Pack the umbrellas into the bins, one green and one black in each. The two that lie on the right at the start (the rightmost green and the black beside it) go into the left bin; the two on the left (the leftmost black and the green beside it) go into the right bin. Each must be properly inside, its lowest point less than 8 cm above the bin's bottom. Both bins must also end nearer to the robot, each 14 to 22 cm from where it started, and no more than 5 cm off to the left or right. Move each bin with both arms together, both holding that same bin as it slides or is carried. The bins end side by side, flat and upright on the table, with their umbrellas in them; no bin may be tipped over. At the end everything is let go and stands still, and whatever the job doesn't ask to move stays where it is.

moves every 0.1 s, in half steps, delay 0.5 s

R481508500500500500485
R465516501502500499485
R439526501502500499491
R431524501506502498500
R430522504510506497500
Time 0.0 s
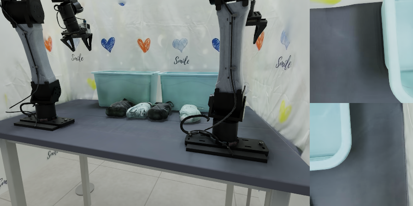C512 R582479425515589543595500468095 L414481482513590542596499471095

R432522505511510496500
R435524508510512497500
R436524510511514496500
R439524511512516498500
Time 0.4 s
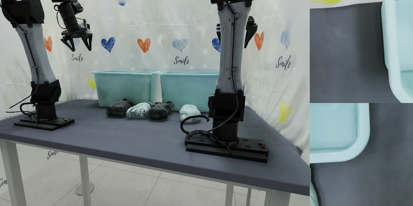C512 R575484425512590542596500472080 L414481482513590542596499471095

R438526509512516498500
R440524509512518498500
R438524509512516498500
R438524509512518498500
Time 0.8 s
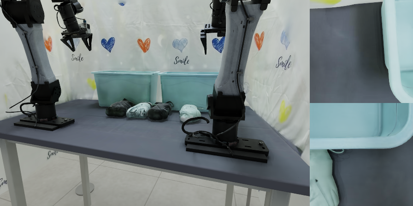C512 R561489424511590543597499476080 L414481482513590542596499471095

R439526511513518500500
R439528513512518498500
R437532514510516499500
R435532514510516499500
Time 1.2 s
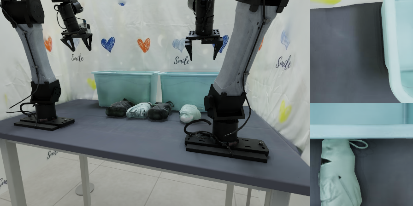C512 R547495424512589544597498477080 L414481482513590542596499471095

R435532514512516498500
R435530513512514498500
R433530513512514498500
R433530513513514500500
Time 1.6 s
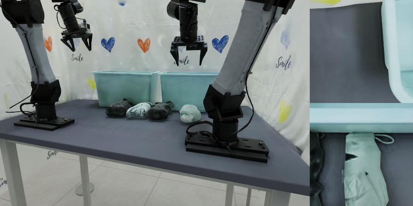C512 R535499424513588546597498476080 L414481482513590542596499471095

R433530513513512500500
R431528514513512500500
R429526514513510500500
R425524516513510500500
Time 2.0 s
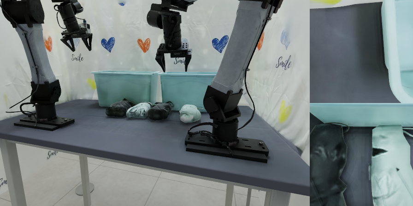C512 R522505425514587547597497476080 L414481482513590542596499471095

R423518516513510502500
R428514517514510504500
R438510516513508502500
R450508516513508502500
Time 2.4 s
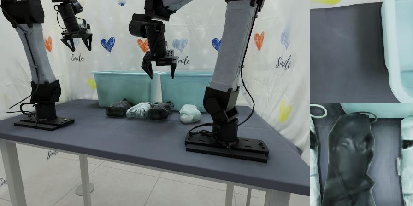C512 R510512425516586548597496475080 L414481482513590542596499471095

R469500514511508501500
R476498512511506501500
R478496511510506499500
R478498509510504497500
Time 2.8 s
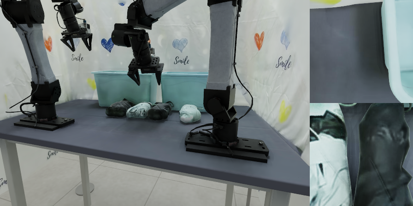C512 R497518425517586549596496474080 L414481482513590542596499471095

R478500509508504498500
R484500509508504498500
R486498509508504498500
R484498509508502498500
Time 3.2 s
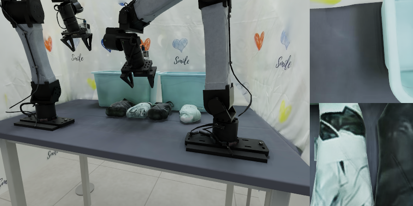C512 R491520426516585550596498472080 L414481482513590542596499471095

R484498509508502498500
R490496509508502498500
R494494508508502498500
R499492509508502498500
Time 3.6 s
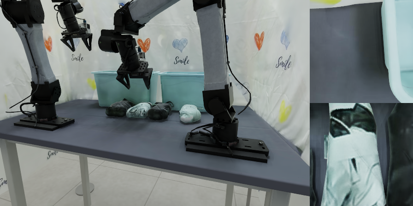C512 R488522426517585551596498472080 L414481482513590542596499471095

R499492509508502498500
R501492508507502496500
R501492508507502496500
R502494506505502496500
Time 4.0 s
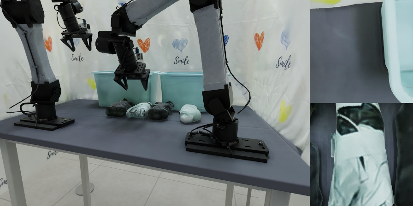C512 R486522426516585551596498472080 L414481482513590542596499471095

R503498503
R504498501
hold
hold
hold
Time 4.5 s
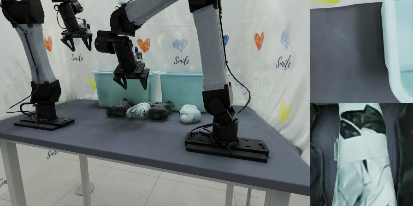C512 R485522427517583553596499471080 L414481482513590542596499471095

hold
hold
hold
hold
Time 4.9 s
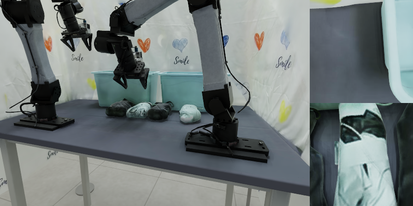C512 R485521427517582554596499471080 L414481482513590542596499471095

R501518508
R504536518
R509560529500502500500
R515582535
R514582537
R508572537
R502558533
